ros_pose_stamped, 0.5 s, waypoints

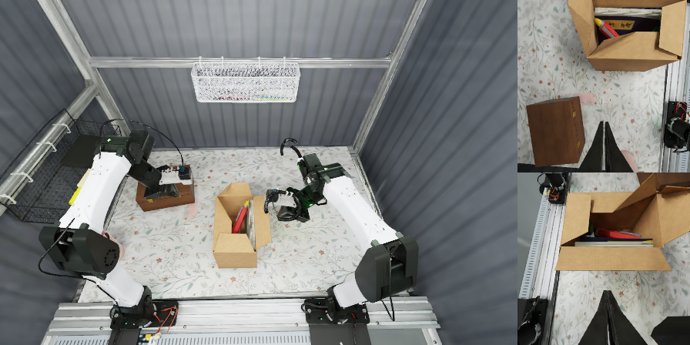R 244 -130 201, -4 59 -81, 100 6 0, 0. L 307 212 243, 5 -41 -91, -100 -6 -3, 0. Camera -128 -49 877, 64 -1 -77, -2 -100 0
right_pose: {position: {x: 0.2437, y: -0.1304, z: 0.2012}, orientation: {x: -0.651, y: -0.693, z: -0.212, w: 0.229}}
right_gripper: {position: 0.0000}
left_pose: {position: {x: 0.3069, y: 0.2122, z: 0.2432}, orientation: {x: 0.708, y: -0.675, z: 0.163, w: 0.131}}
left_gripper: {position: 0.0000}

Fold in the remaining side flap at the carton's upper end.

right_pose: {position: {x: 0.2411, y: -0.0844, z: 0.1902}, orientation: {x: -0.661, y: -0.685, z: -0.213, w: 0.219}}
left_pose: {position: {x: 0.3064, y: 0.2129, z: 0.2429}, orientation: {x: 0.704, y: -0.679, z: 0.161, w: 0.134}}
